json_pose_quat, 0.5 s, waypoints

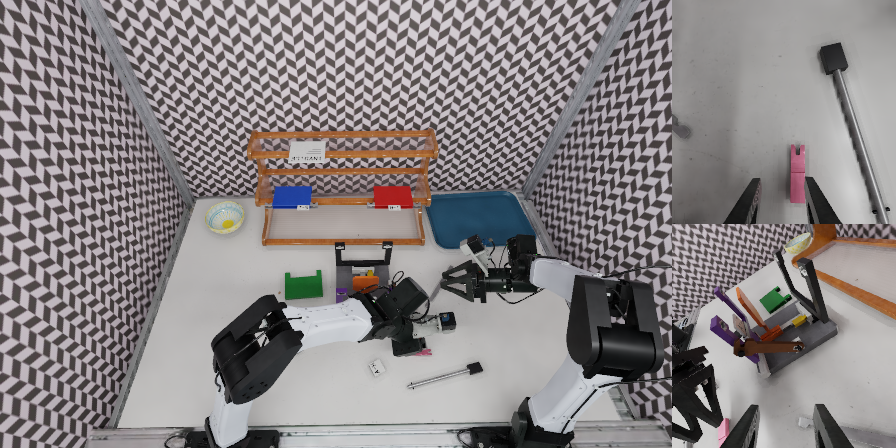R 336 -196 110, 21 92 -34, 84 -35 -42, 40. L 209 -122 55, 5 -59 -80, -100 -2 -5, 32. Camera -104 64 875, 64 1 -77, -1 -100 -2
{"right": {"position": [0.336, -0.196, 0.110], "rotation": [0.450, -0.741, -0.349, -0.356], "gripper": 0.040}, "left": {"position": [0.209, -0.122, 0.055], "rotation": [0.201, 0.671, -0.672, 0.240], "gripper": 0.032}}

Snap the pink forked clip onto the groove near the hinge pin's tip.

{"right": {"position": [0.336, -0.196, 0.111], "rotation": [0.451, -0.741, -0.348, -0.356]}, "left": {"position": [0.209, -0.127, 0.075], "rotation": [0.313, 0.602, -0.636, 0.369]}}
